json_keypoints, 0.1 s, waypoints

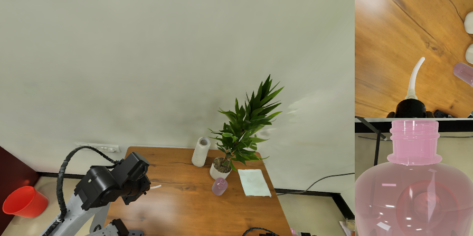R 24 -564 -130, 59 12 -80, 4 -99 -12, 61. L 140 192 287, 30 -25 -92, 60 -70 39, 25. Camera -57 74 890, 69 1 -72, 5 -100 3
{"right": {"points": [-46.4, -578.4, -34.4, 22.5, -524.1, -125.7, 25.9, -604.3, -135.1]}, "left": {"points": [104.5, 222.1, 397.3, 154.0, 176.0, 295.6, 127.0, 207.7, 278.1]}}

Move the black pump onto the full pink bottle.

{"right": {"points": [-55.1, -594.1, -26.0, 14.3, -553.2, -122.7, 17.1, -628.9, -123.0]}, "left": {"points": [104.8, 221.5, 397.3, 146.8, 184.9, 290.6, 134.9, 199.1, 282.9]}}
